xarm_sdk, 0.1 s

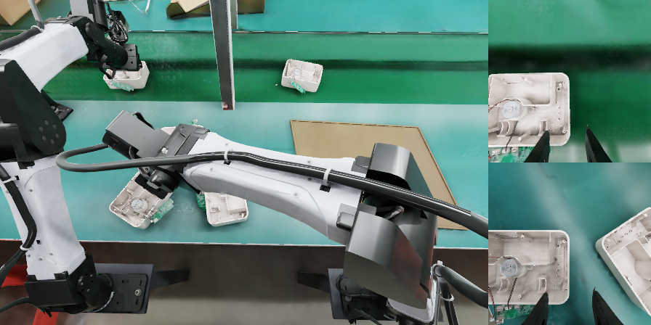R 244 195 89, 25 47 -85, 88 -48 0, 40. L 617 353 77, 60 1 -80, 0 -100 -1, 31. Camera 56 -7 552, 43 2 -90, 2 -100 -1
right.set_servo_cartesian([244.3, 194.6, 88.9, 179.9, -32.1, 61.6])
right.set_gripper_position(373)
left.set_servo_cartesian([616.7, 352.8, 77.0, -179.5, -36.8, 0.0])
left.set_gripper_position(291)

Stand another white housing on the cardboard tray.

right.set_servo_cartesian([253.3, 205.9, 68.8, 180.1, -31.8, 61.6])
right.set_gripper_position(382)
left.set_servo_cartesian([589.4, 336.7, 120.0, -179.5, -38.9, 1.0])
left.set_gripper_position(293)
